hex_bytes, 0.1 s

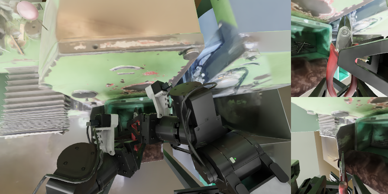R -6 385 -5, -72 69 8, 69 72 5, 45. L -6 393 -55, 62 68 40, 71 -70 7, 47. Camera 859, 5 98 19, 100 -5 0

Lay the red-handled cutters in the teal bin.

8008008007F77FF7FE840800800800800800800F77
